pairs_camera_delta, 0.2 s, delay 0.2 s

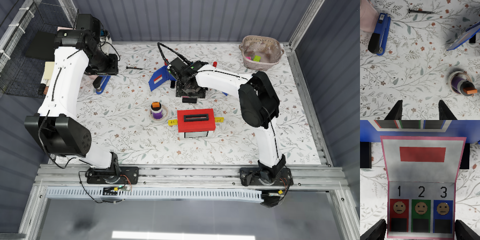R 50 -123 946, 7 9 99, 100 6 -7, 77. L -258 -182 773, 5 7 100, 100 2 -5, 40. Camera 840, -1 -47 -88

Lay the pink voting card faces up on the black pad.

R: position x=-6 y=-5 z=-2 rotation rx=+1.0 ry=-1.3 rz=+0.7 grip=-40 | L: position x=-2 y=-2 z=-2 rotation rx=+0.8 ry=-0.6 rz=+0.2 grip=+1
